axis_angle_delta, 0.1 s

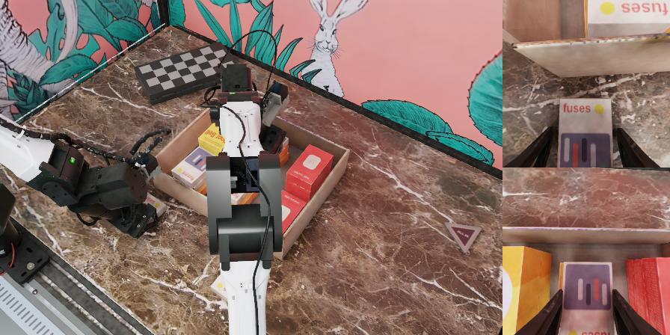R 477 16 70, 57 1 -82, 4 -100 1, 57. L 210 139 17, 53 0 -85, -1 -100 -1, 74. Camera -98 -377 813, 52 39 -76, 60 -80 0

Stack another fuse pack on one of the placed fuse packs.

right position: -0.9 -0.6 3.6; rotation: 0.62 -0.79 0.06 0.3; gripper: 5.0
left position: 0.1 0.0 0.8; rotation: -0.70 -0.22 0.68 0.3; gripper: 7.5
